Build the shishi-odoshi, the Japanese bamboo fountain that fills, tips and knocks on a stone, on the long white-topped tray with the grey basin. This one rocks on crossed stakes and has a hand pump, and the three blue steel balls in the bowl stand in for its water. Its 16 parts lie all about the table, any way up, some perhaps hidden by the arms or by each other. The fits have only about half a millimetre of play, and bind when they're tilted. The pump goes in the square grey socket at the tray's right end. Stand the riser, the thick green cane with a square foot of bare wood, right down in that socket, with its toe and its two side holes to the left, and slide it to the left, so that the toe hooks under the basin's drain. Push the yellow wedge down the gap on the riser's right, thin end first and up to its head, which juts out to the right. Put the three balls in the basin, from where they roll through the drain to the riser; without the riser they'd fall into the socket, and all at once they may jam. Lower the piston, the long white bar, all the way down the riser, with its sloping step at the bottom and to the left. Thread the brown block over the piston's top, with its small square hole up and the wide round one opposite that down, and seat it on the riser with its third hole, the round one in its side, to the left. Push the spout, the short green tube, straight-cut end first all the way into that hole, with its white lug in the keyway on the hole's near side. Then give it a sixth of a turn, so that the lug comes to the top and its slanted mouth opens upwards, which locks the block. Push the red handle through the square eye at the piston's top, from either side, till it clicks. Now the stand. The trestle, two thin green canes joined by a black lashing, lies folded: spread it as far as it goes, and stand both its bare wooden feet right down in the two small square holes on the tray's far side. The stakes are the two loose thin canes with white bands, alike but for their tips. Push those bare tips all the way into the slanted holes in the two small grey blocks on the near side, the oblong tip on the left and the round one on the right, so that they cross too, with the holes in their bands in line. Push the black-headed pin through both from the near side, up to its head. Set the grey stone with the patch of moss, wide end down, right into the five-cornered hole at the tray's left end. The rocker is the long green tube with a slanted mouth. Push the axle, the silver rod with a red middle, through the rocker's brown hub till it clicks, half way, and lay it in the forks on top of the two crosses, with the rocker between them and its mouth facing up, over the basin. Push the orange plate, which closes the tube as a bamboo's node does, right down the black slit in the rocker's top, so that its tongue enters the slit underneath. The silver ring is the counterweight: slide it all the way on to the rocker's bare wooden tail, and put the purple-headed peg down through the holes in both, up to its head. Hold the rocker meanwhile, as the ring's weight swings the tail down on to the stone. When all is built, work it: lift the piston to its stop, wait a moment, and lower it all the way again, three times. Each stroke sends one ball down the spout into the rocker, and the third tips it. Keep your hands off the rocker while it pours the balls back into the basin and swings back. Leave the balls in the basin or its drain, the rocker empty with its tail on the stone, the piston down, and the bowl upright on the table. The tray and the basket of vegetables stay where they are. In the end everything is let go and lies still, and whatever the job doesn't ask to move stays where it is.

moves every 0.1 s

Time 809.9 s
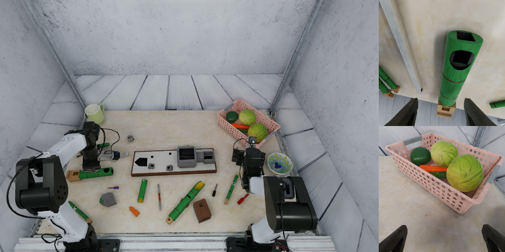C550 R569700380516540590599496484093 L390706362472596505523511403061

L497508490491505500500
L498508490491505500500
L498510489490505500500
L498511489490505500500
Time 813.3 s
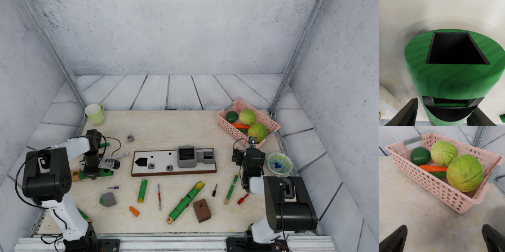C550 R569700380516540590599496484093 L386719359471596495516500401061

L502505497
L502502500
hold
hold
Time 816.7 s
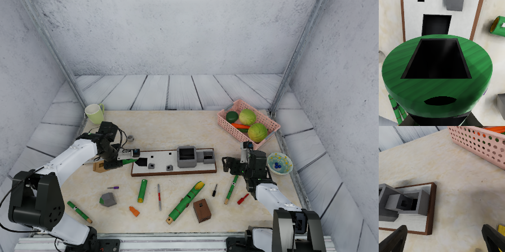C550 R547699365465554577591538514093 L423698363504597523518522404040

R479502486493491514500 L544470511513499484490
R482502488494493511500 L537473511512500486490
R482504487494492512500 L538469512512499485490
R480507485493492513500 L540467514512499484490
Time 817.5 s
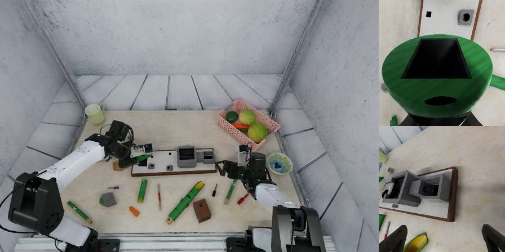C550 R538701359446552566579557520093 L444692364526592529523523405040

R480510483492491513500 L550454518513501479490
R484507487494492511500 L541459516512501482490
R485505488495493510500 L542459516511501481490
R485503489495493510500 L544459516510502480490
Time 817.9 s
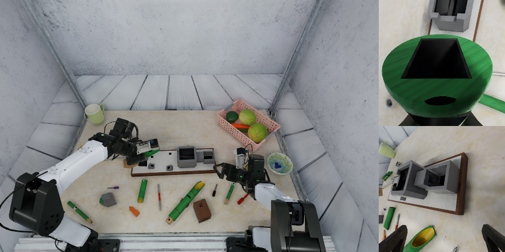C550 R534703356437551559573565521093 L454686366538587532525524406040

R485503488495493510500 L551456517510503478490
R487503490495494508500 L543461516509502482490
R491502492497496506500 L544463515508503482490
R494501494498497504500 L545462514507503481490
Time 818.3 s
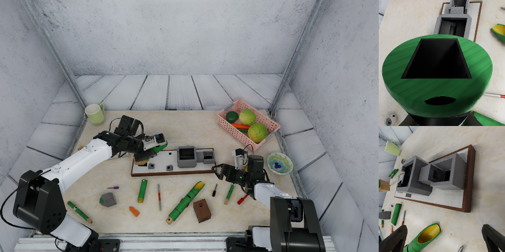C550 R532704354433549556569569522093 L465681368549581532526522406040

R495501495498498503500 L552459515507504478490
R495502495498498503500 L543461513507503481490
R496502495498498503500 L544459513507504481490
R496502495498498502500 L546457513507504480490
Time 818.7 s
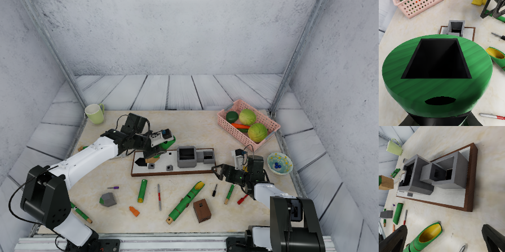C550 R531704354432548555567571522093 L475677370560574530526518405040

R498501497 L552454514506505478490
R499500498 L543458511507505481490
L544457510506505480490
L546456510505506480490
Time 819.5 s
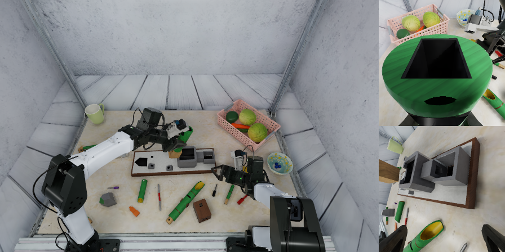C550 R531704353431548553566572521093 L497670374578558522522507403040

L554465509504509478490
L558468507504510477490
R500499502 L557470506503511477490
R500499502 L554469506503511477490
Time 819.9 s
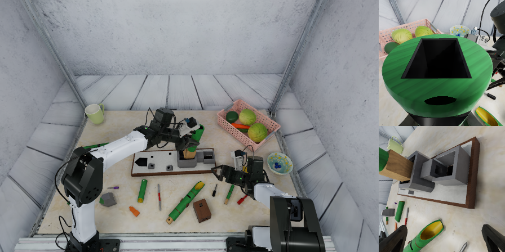C550 R531704353431548553566572521093 L511672376586549513516498401040

R500499502 L540466505505508481490
L539466502507508481490
L541467500509509481490
L545468499510510481490
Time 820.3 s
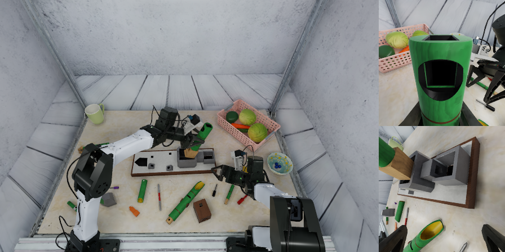C550 R531704353431548553566572521093 L515674379589544509515491402040

L540467497511509483490
L534470495513508485490
L527471495513507486490
L524472495512506487490
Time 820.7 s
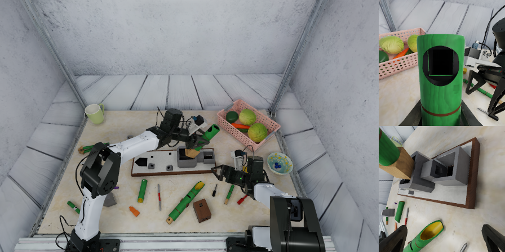C550 R531704353431548554566572521093 L521676379592539506511489401040

L521474495512506487490
L519476495512505488490
L518478495512505489490
L517482494512505490490
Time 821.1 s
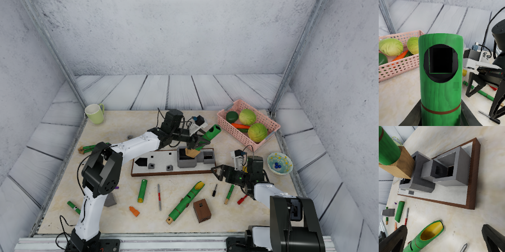C550 R531704353430548554566572522093 L522676379593537505510489401040

L516484494512505490490
L516483494512505491490
L515483495511504491490
L515483496511504492490
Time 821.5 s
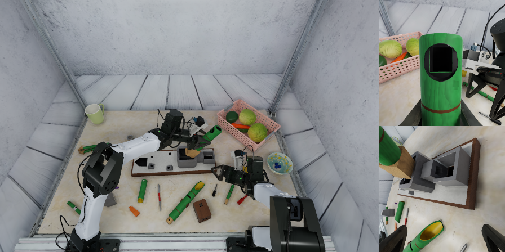C550 R531704353430548554566572522093 L523676379593535505509490401040

L514482496510504492490
L514482496510503492490
L514482496510503492490
L513482496510503492490
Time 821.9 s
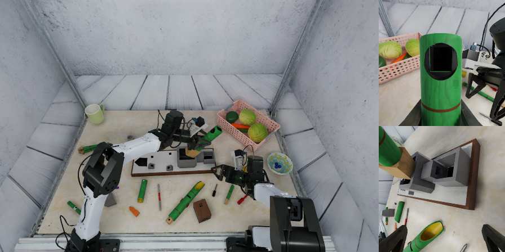C550 R531704353431548554566572522093 L523676379594534505508491401040

L512482497510503493490
L509482498508502494490
L505485500506501495490
L499491503503500497490
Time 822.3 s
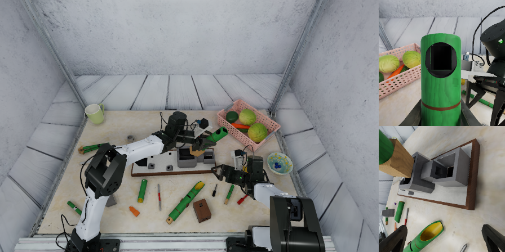C550 R531704353431548554566572522093 L529672375596528503503500400040

L493497508
L491501509498497501490
L491502508498497502490
L493502506498498502490
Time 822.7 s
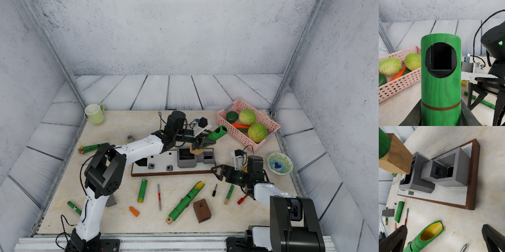C550 R531704353431548554566572522093 L528671377596526504503501400040

L496502502498499502490
L499502499
hold
L501498499
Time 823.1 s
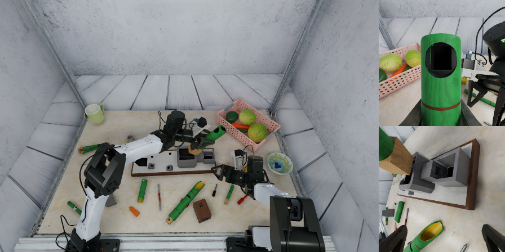C550 R531704353431548554566572522093 L527672377596528504504499400040

L501497499
L501497499
L501496500
L501495500
L501496501
L500496501
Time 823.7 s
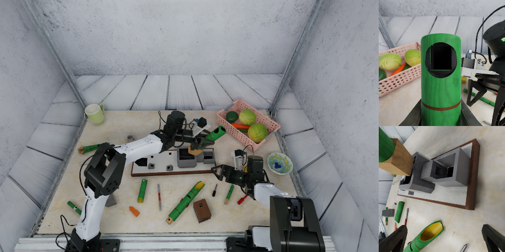C550 R531704353431548554566572522093 L527673377596529504504498400040

R499489491500501501468 L495491491499501498490
R497479483500501502468 L489486481497503496490
R496469474499502504482 L483481471495505494490
R495469468496502505500 L480472464494507492490
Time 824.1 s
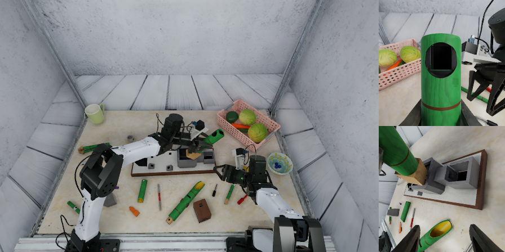C550 R530695350431543557566570527061 L524674372596529501503494400040

R495477465491503506500 L482466465495508491490
R494481464489502506500 L482469465497507491490
R494478464488502506500 L483476464498506493490
R494475465489502506500 L482484462499505494490
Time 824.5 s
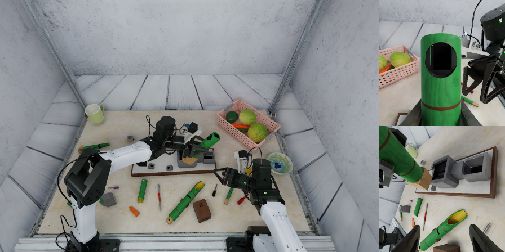C550 R528684341429541558563573526061 L518667362597523495497490401040

R494473464490502506500 L485490461502504496490
R495475464489502507500 L488493461505503497490
R495477464489502506500 L492495460507502498490
R493474468488502504500 L494499461509501498490
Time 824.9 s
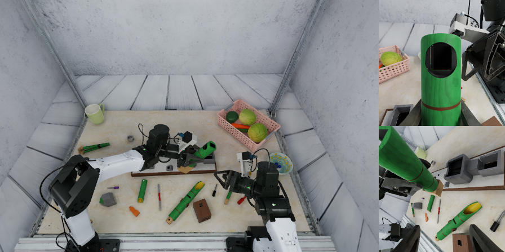C550 R526672332428538557560576525061 L514667350597522492494492400040

R490472472486501502500 L494503464511499499490
R494482481488502501500 L496502477509498499490
R493487495488505495500 L498499490507498499490
R491494506486507490500 L499496499505498498490
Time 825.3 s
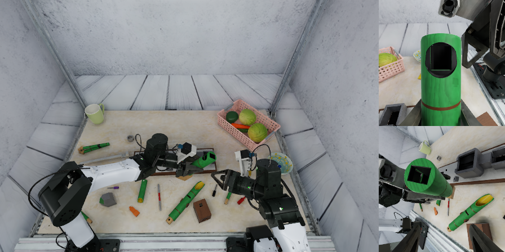C550 R522662326426543552561576522061 L513668343597523493494498400040

R492495508488507491500 L499496501504498498490
R498495516492511490500 L498497500503499499490
R502499517494513490500 L498498499
R499496516495511490500 L498498498
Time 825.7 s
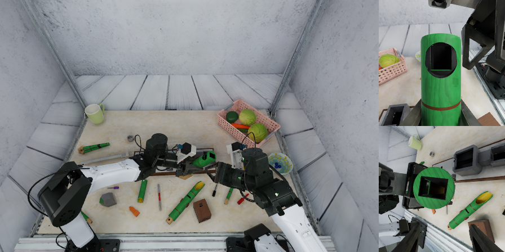C550 R517659330433554551569571515061 L513668343597523495495501400040

R499496517496510491500 L499498498
R503499512497509493500
R504499509498509494500
R504499507499508495500
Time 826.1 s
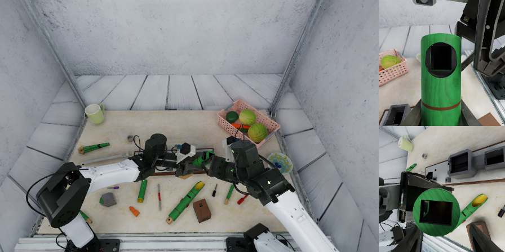C550 R516659334440561552575565510061 L513667343597522496495502400040

R502496507499507495500
R502496508499507496500
R501497508499507496500
R502498506499506496500
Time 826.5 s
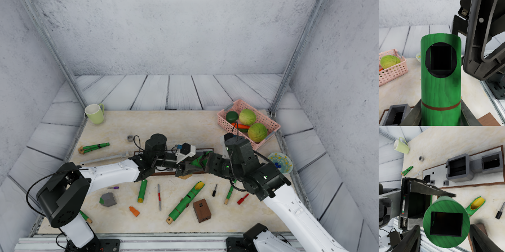C550 R514658336445564554578561508061 L513667343597522495495502400040

R503498503499506497500
R505499502499505499500
R506500500499504500500
R505501500499504500500
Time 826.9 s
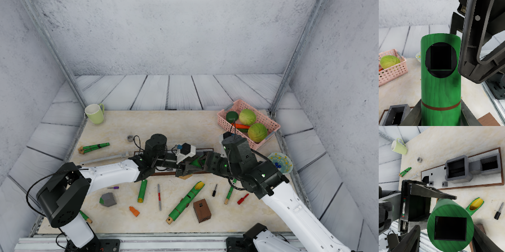C550 R514657337447565555580560507061 L513667343597522495495502400040

R505500500499504500500
R504500500499503500500
R503499500
R502498499
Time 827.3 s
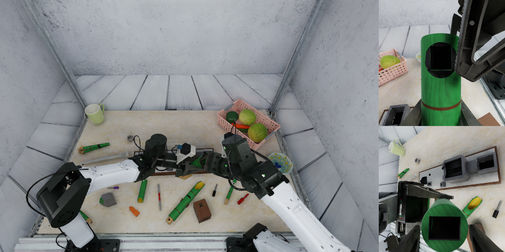C550 R515658337448566555580560504061 L513667343597522495495502400040

R500498499
R500498500
hold
hold
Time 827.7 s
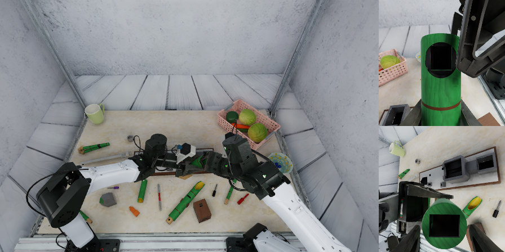C550 R515657337449565555580560504061 L513667343597522495495502400040

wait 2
R495505505
R492510510501499500500
R492511511
R492514511
R492516509
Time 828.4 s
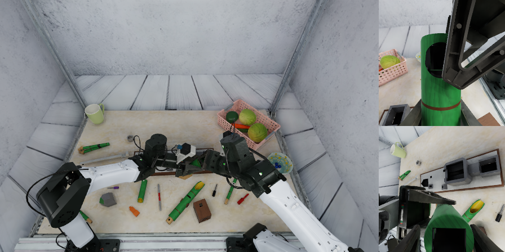C550 R514658339448564556580560504061 L513667343597522495495502400040

R492516509
R492516508
R493515507
R493515507
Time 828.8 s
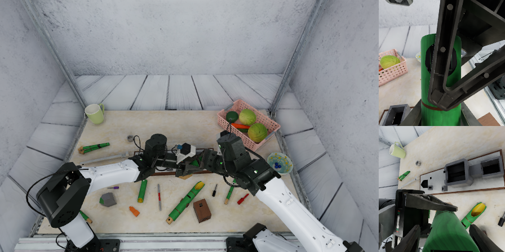C550 R512660342448564556580560505061 L513667343597522495495502400040

R493515506
R494515505
R496513503
R498512502
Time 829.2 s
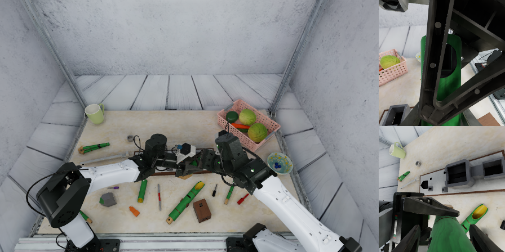C550 R511662343448564556580560505061 L513667343597522495495502400040

R498511501
R498511501
R498511501
R499512500
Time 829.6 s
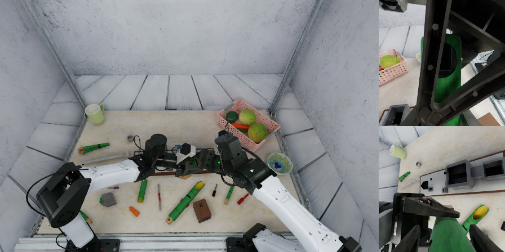C550 R510662343448564557580560505061 L513667343597522495495502400040

R499510500
R499506500
hold
hold
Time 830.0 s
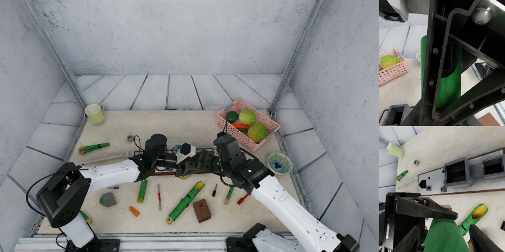C550 R510664343448565556580560505061 L513667343597522495495502400040

hold
hold
hold
R501500499500500500460
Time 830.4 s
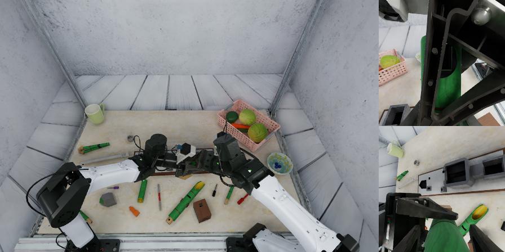C550 R510664343448565556580560505052 L513667343597522495495502400040

R501500499500500500460
R501500500500500500460
R501500500500500500462
R501500500501500500462
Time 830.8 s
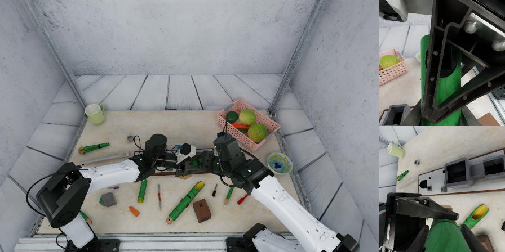C550 R510664343448565556580560505040 L513667343597523495495502400040

R501500500501500500462
hold
hold
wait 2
L500499500500500499514
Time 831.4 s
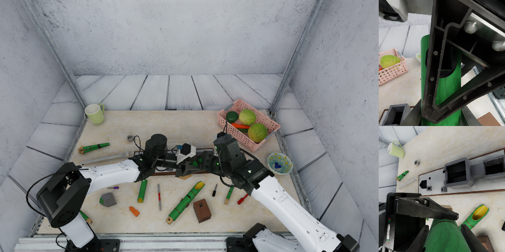C550 R510664343448564556580560505040 L513667343597523495495502400040

L500499500500500499514
L500499501500500499513
R499497500
R498494501 L499502500
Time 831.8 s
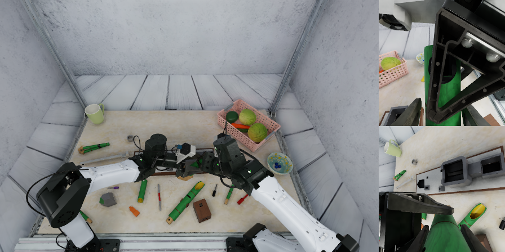C550 R511666343449566556581559504040 L513666343598521495495503400052

R498494501 L499503500
R498494501 L499503500
R498494501 L499503500
R498494501 L499502501
R498495501
R498495501
R498495501
R499496502
R499496502
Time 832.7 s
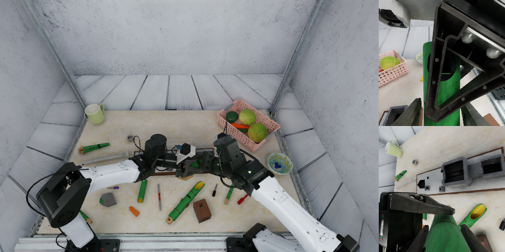C550 R511666343449565556580559505040 L513667342598522495494502400052

R499496501
R499497501
R499497501
R500498500
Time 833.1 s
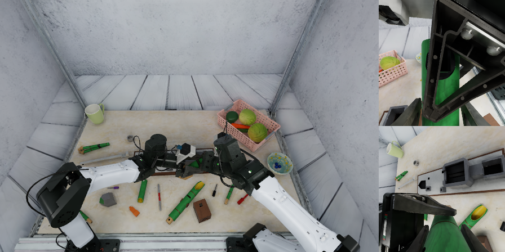C550 R510665343448564557580560505040 L513667342598521495494502400052

hold
hold
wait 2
R503497508500500495490 L491499501
R507493516500501491490 L481498502
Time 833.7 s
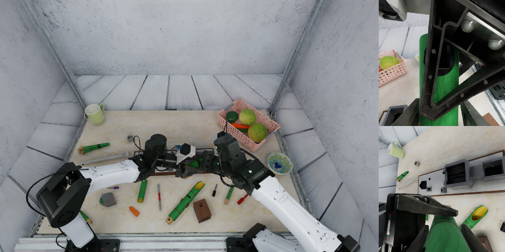C550 R510663344448564557580559506040 L512667342597522495494502400052

R511490528500502485490 L470498503501498502500
R517492535499503480490 L464499504503497503500
R519498529500504482490 L475501497502500503500
R527501534501506478490 L483514493503501506500
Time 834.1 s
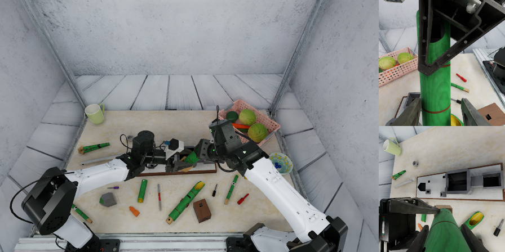C550 R509658351453570554586551509040 L502665348597523504503506400053

R533502540502507475490 L490526489505501509500
R526501535501506479490 L492526490504500508500
R522508531498502478490 L496529497509496510500
R522517526494500475490 L500532503514493513500
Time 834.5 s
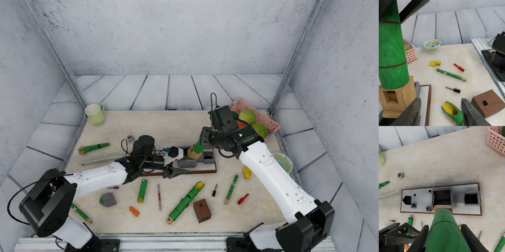C550 R515654364468574560594534507040 L500673345595531505502509400053

R524523531492500473490 L502537507518492516500
R524527530492500474490 L501539509519491517500
R522526519492499478490 L499534510516492515500
R520525510493499482490 L498535511513493514500
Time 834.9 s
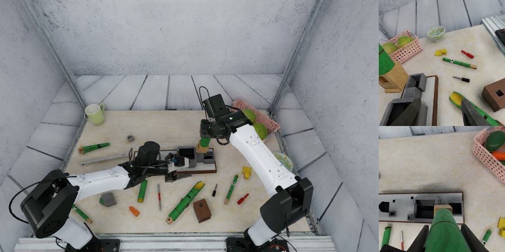C550 R519658374483580557598516507040 L501680345590541516505526404053

R517523506494500486490 L498534510511494514500
R515523505494500488490 L498533509510495513500
R513523505494501489490 L498529506508496512500
R511520504494501491490 L498523505506497509500
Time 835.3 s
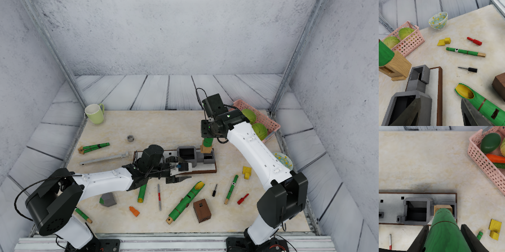C550 R521661377488582556599509509040 L501687346585548523505535407053

R510518501495501493490 L498521505505497509500
R509518500495502494490 L499521504505498508500
R509519500495502494490 L499522503504498508500
R509522500495502494490 L499522503504498508500
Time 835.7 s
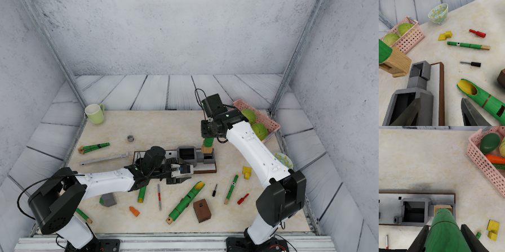C550 R521662377489582556599507509040 L501689347582551526504539408053

R509524500495502494490 L499521503504498508500
R509524499495502495490 L499518502503498507500
R509524498494502495490 L499515502502499506500
R509523497494502495490 L499513501501499504500
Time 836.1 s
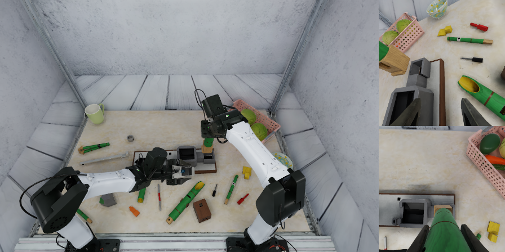C550 R521663378489582556599507510040 L501692347580554528503543410053

R508521497494502495490 L499511501500499503500
R508521497494502495490 L499511501500499503500
R508521497494502495490 L499511501500499503500
R507519497495502495490 L500509501
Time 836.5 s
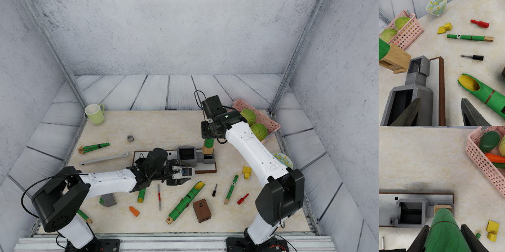C550 R522666378491583554599505509040 L501694348578555529503543410053

R506514497496501496490 L500506500
R504506497498501498490 L500502500
R502501498
R502500498
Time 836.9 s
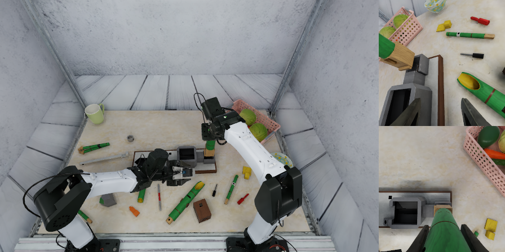C550 R523668378494585553600503508040 L501695348578556529503543410053

R501500498
R501500498
hold
hold
